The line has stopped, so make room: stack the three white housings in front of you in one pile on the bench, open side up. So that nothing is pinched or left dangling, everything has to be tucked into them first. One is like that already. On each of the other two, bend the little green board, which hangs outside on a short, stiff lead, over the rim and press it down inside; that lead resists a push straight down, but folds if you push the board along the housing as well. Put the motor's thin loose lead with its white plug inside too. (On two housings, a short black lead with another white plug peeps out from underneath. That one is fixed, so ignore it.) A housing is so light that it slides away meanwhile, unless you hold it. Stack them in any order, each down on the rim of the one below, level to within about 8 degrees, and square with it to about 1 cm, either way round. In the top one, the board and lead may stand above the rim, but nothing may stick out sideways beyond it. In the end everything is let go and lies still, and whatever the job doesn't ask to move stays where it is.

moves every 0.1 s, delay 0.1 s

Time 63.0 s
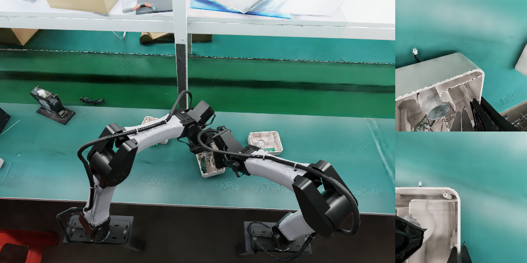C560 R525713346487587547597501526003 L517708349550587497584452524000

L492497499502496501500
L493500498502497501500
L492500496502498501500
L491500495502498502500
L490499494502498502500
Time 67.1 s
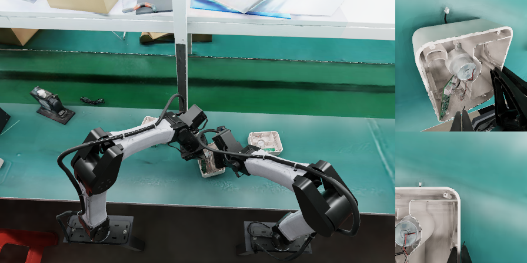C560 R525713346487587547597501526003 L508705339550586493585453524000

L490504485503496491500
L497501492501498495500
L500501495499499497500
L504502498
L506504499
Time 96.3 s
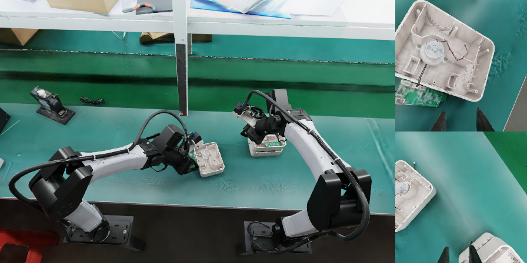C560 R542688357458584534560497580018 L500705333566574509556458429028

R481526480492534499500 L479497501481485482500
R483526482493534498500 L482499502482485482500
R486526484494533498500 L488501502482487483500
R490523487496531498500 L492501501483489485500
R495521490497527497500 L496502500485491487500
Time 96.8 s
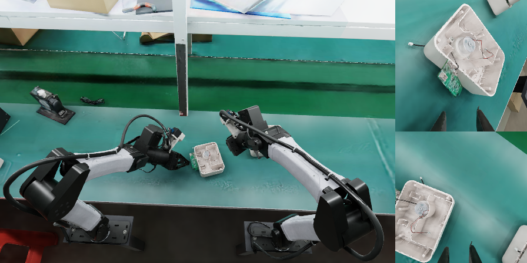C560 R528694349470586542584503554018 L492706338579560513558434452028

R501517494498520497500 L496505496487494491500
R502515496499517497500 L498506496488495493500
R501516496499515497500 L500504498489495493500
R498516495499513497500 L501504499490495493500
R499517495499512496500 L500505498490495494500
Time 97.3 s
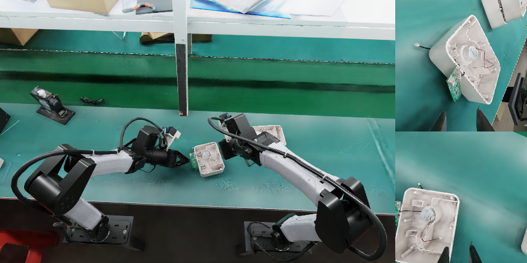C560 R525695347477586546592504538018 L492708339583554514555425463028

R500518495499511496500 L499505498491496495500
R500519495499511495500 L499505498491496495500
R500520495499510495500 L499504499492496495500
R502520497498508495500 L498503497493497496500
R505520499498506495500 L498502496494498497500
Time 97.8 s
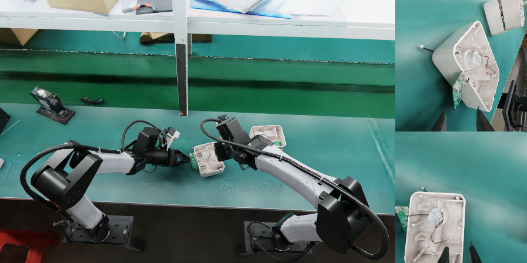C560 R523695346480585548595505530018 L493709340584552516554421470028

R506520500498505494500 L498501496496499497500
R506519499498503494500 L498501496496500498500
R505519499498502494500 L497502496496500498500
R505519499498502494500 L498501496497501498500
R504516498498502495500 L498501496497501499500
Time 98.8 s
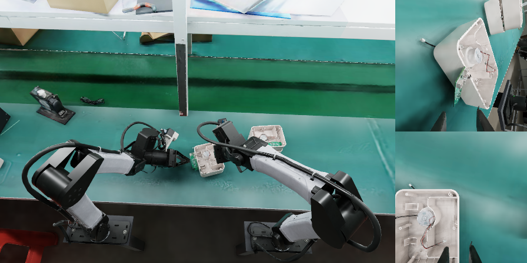C560 R524700345487587547597501526018 L492710339586550514552418474028

hold
R498515502
R497529504
R500528501
R503525498497500498500 L505502503504499498500
R501518500 L509505504507499496500
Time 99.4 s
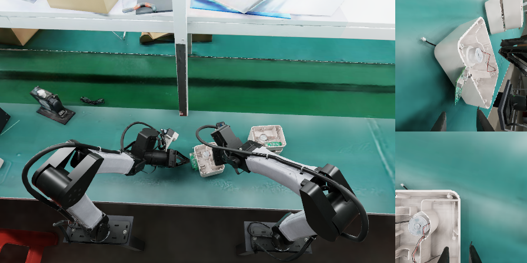C560 R523708346487587548597501525018 L492709339586549514551418473028

R501518500 L513509504505499498500
R502519498 L513515501
R502511499 L517512501
R501505500 L519508504
L516503506
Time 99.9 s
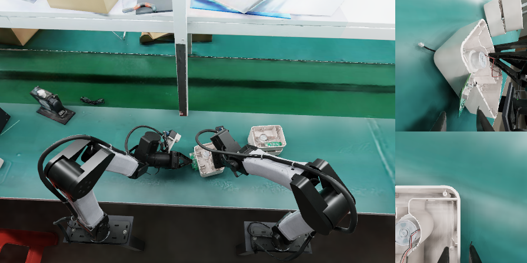C560 R523714346487587547597500525018 L496714339586548516550418472028

L512497508503499499500
L510493508504499499500
L510493507503499499500
L509494507503499499500
L510493507503500499500
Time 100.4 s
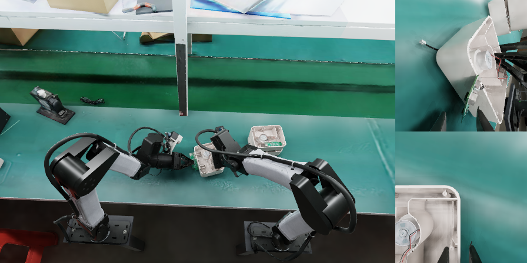C560 R523714346487587547597500525018 L497715340586548516551418472028

R500500500500500501482 L507495505503500499472
R500500500500500501482 L504498503502500499472
L502501501501500500491
hold
hold
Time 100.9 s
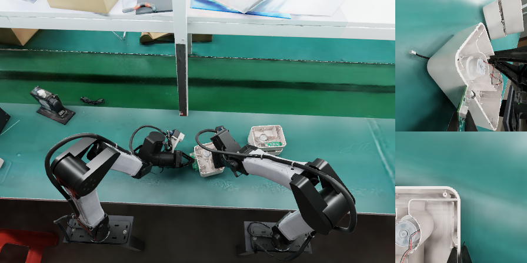C560 R523714347487587548597501525003 L499713341587547517550418471005

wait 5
L501499500495498504496
L501496499489496509496
L502493499485494512496
L502493499485493513496
L501492500485492512496
L501492501486492512496
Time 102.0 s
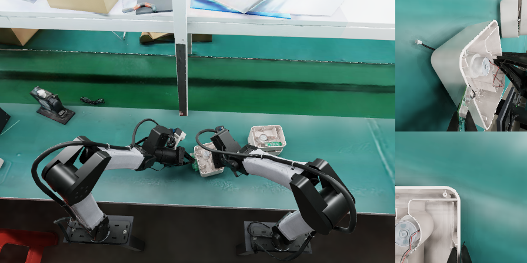C560 R523714347487587547597501525003 L499712340577563510563423490005

L502491501486493513496
L502491502486494513496
L502491504486494513497
L502494505486494513500
L502494506486494514500
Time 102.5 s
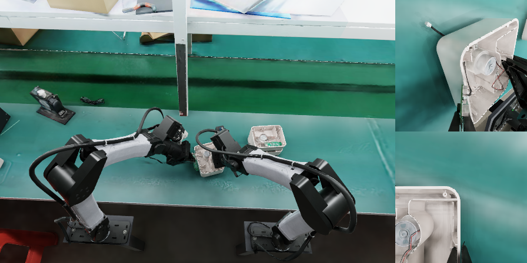C560 R523714347487587547597501525003 L499709339563578497578438511002

L502494506486495514500
L502495506486496514499
L502495506486497514499
L502495506487497514499
L502494506487498514499
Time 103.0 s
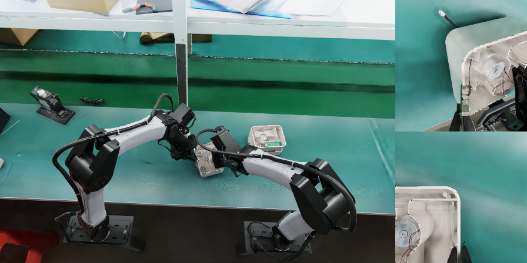C560 R523714347487587548597501525003 L500707339546587482588458524002

L501496506492498510499
L500498506497498505499
L498500504
L497500503
L497500502
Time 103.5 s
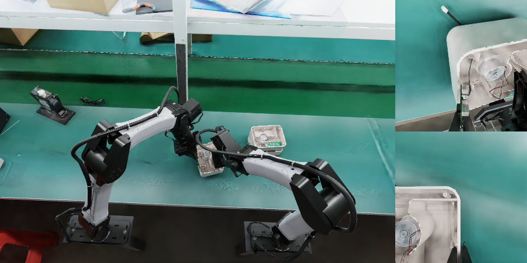C560 R523714347486587548597501525003 L501706340538589474591469528002

L497500502
L497501503
L498501503
L498501502
hold
hold
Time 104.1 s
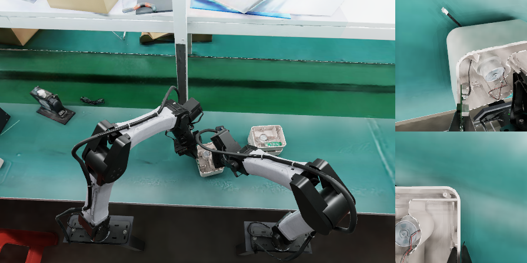C560 R523714347486587548597501525003 L501706340538589474591470529002

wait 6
L503499499499500500499
L508498498497501501499
L510500496
L512502494500501499499
L511505491501501499499
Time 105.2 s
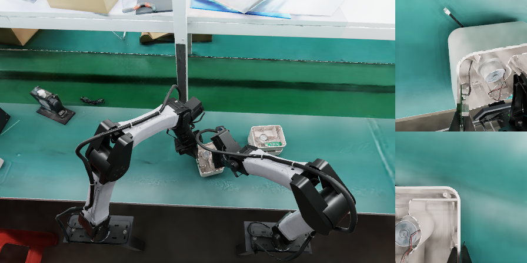C560 R523714346486587548597502525003 L501705340535589472591473530002

L511508490502501499499
L510508489
L506512486
L502516485499503501499
L500516484498503502499
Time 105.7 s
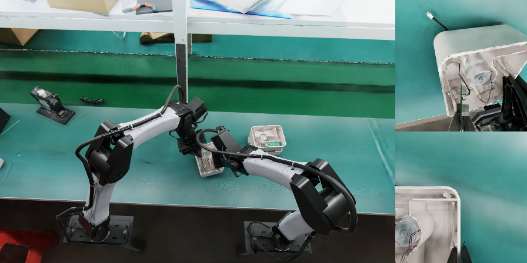C560 R523714346486587548597502525003 L505705342538590478590469530002

L498518484497503503499
L497520483496502503499
L498518483495502503499
L497516482495502503499
L498515482495503503499
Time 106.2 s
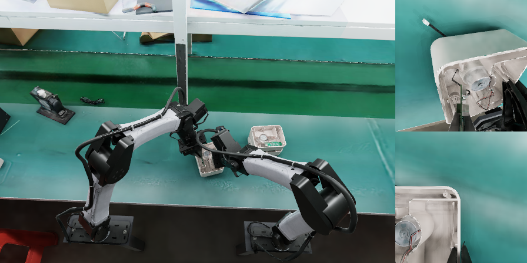C560 R523714346486587548597502525003 L505707342538590480590469529002

L498514482494503502499
L499513482494503501499
L499513483494503501499
L500511484494502501499
L502507486495502500499
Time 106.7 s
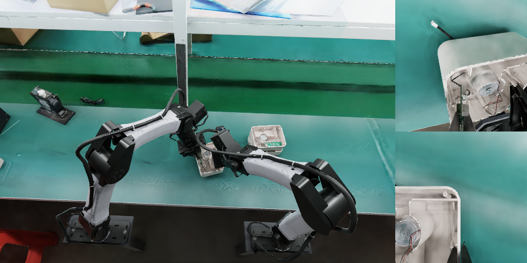C560 R523714346486587548597502525003 L504709341536591480591471529002

L504504489496502499499
L503503491497502499499
L503503492497502499499
L502503494
L502502495
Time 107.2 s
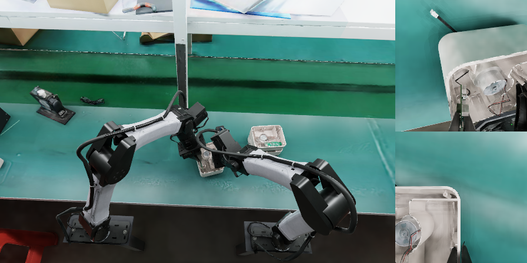C560 R523714346486587548597502525003 L504710339535591477591471529002

L502502496
L502501498
hold
hold
L500499502
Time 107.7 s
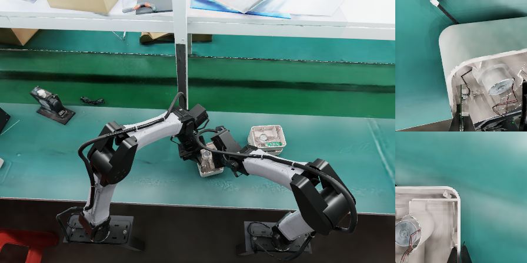C560 R523714346486587548597502525003 L505711337535590474592472529002

L500498502
L499499502
L499499502
L499498502
L499498502
L500498502
L502499502502499496499
L505499501503500491499
L506499500503500488499
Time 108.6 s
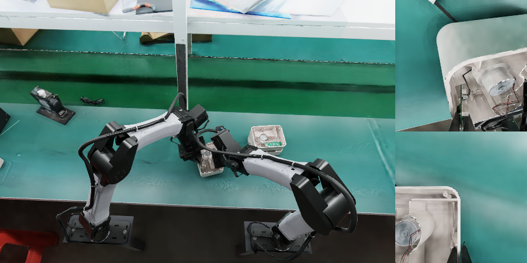C560 R523714346486587548597502525003 L505711337537589474591470528002

L505497501503500487499
L502495502503499491499
L499492501501499494499
L498491501500499496499
L498491501500499497499
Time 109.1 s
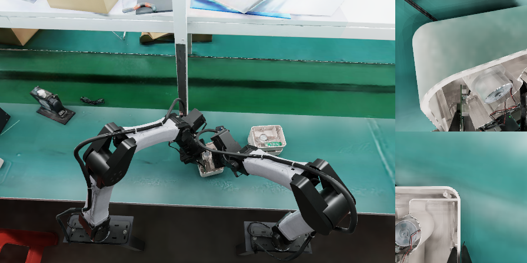C560 R523714346486587548597502525003 L508713336546585476588460526002

L498491501500499497514
L498491501500499497511
L497492501500499498507
L495495503
L496496505
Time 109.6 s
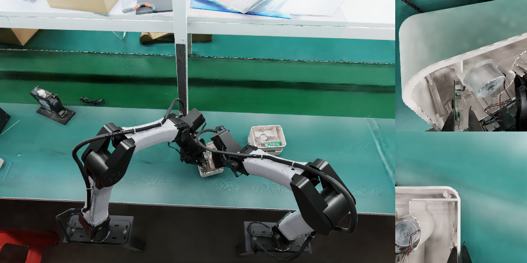C560 R523714347486587548597501526003 L509712336549583475586456525012

L496496505
L497497505
L498498505
L497494505
L496490505
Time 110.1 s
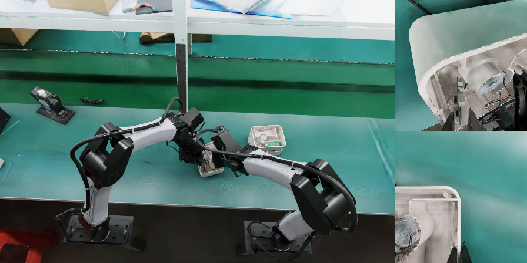C560 R523714347486587548597501526003 L508711336549583475586457526012

L494482507
L494477510
L497482510503500499500
L504485511505501497500
L510486508505502496500
